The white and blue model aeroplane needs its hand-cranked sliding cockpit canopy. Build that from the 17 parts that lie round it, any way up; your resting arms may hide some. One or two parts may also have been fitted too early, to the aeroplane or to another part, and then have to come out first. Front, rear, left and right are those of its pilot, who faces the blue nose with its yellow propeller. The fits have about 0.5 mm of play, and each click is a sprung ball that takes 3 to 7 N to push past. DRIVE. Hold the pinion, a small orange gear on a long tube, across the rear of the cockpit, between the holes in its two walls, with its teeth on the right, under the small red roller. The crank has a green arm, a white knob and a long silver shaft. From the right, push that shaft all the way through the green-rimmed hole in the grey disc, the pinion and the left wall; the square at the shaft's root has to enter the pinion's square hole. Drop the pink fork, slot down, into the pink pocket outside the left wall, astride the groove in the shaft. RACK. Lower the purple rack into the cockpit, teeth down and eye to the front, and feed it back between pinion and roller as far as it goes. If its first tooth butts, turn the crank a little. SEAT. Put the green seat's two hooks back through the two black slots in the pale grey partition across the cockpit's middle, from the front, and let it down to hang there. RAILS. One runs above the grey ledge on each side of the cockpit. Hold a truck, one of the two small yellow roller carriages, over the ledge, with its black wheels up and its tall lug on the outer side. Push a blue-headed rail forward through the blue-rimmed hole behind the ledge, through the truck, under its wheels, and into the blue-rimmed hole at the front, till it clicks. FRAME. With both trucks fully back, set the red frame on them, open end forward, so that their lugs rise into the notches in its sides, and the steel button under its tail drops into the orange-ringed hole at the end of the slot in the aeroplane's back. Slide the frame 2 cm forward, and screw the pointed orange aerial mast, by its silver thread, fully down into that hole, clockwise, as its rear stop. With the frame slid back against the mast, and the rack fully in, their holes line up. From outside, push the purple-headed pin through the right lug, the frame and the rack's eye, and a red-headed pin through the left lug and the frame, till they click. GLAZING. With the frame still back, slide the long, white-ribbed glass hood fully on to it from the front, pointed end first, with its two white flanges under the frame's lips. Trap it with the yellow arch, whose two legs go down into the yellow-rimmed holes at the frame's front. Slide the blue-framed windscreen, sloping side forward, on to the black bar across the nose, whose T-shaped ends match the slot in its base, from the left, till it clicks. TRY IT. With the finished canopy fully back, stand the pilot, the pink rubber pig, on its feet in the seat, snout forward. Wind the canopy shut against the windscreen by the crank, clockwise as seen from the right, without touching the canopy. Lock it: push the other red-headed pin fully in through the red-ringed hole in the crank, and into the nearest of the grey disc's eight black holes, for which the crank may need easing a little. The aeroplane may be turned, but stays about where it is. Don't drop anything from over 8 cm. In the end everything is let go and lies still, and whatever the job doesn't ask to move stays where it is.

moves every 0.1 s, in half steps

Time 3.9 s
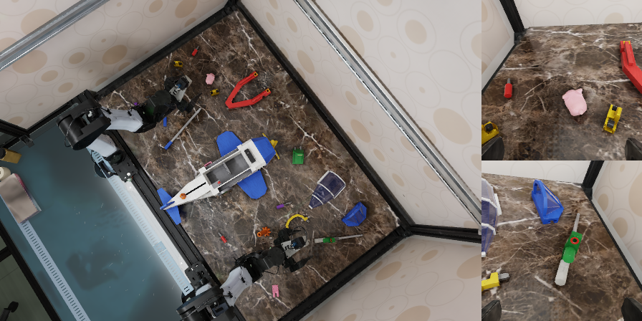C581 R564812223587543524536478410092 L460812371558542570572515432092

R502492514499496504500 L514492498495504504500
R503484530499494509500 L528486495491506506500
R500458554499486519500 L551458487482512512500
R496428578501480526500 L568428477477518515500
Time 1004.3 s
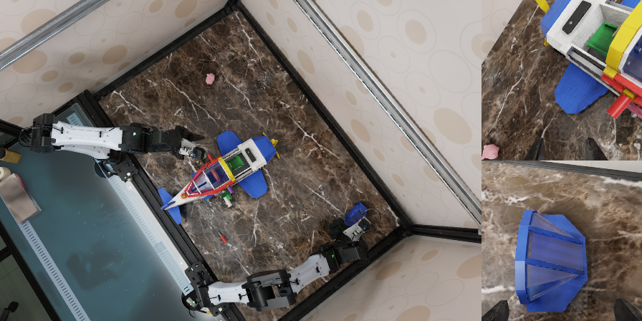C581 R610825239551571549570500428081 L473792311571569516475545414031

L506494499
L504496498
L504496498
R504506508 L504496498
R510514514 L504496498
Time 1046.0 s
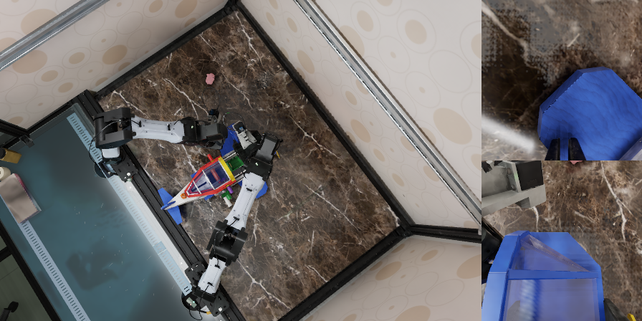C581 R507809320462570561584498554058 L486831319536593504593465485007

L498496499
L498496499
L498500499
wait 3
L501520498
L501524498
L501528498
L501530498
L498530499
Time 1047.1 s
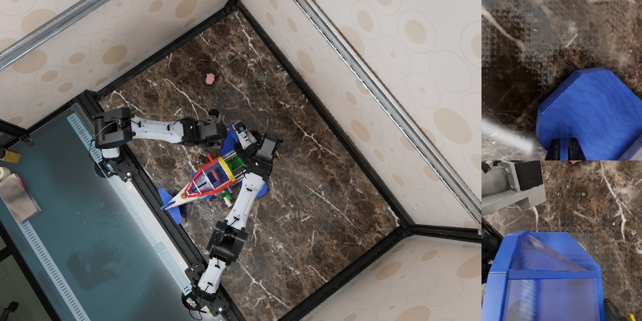C581 R507809320463570561584498554058 L487831319538593504592463485007

L497532498
L496532499
L494532498498502506500
L494532498498502506500
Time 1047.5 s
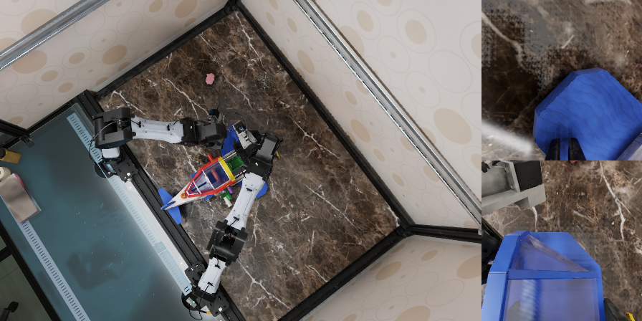C581 R507809320463570561584498554058 L487831319539592505591462485007

L492536497498500506500
L492540497498500506500
L492540497497500508500
L491544499497500508500
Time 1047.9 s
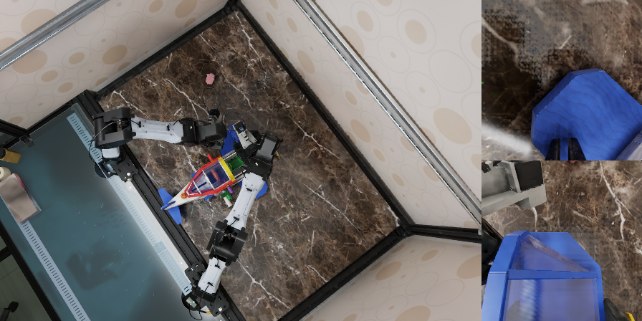C581 R507809320463570561584498554058 L488831319540592505591462484007

L490546497499500509500
L490550497499500509500
L487552498497500510500
L487554498497500510500
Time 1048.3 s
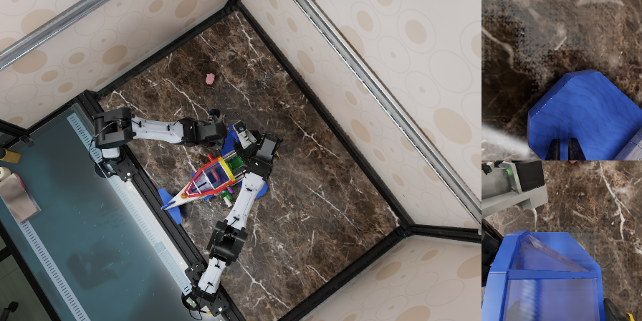C581 R507809320463570561584498554058 L488831319541591505590460484007

L485558497497500510500
L482558497496500512500
L481562496498500513500
L478564496497500515500
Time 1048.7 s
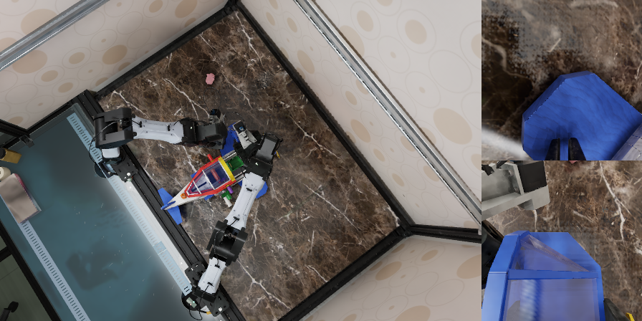C581 R507809320463570561584498554058 L489831319543590505590459484007

L476564495497500515500
L475566497496500516500
L474566496497500518500
L472564495497500518500
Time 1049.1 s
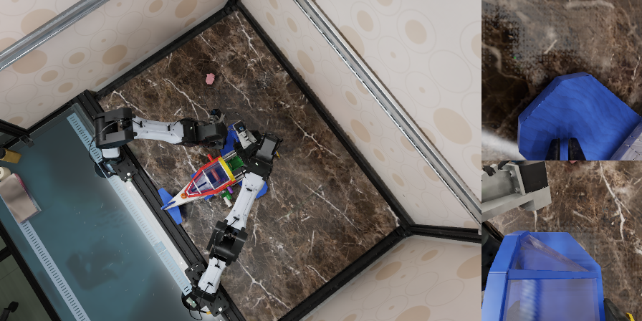C581 R507809320463570561584498554058 L490831319544590505589458484007

L471566496497500518500
R502500494497502500490 L471566496496500519500
R505500489496504499490 L471566496496500519500
R505500489494504501490 L469564495496500519500
R508498486496504499490 L469566495496500519500
R510496480496504499490 L469566495496500519500
R511496478494504498490 L469566495496500519500
R510498475494504498490 L469566495496500519500
R511498474493504500490 L471566496496500519500
R511498471493504500490 L469566495496500519500
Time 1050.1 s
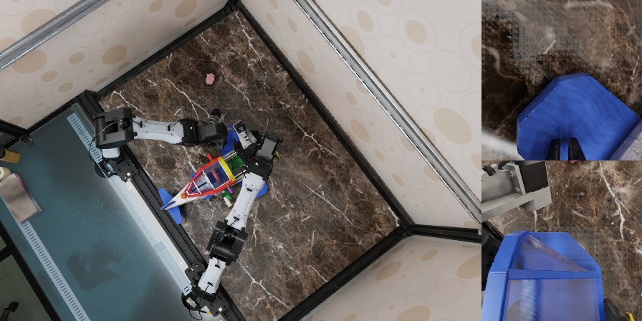C581 R508810320463570561584498554058 L490831319544590505589457484007

R512498469493504500490 L469566495496500519500
R512498469494504498490 L469566495496500519500
R512498469494504498490 L469566495496500519500
R513500468494504498490 L469566495496500519500
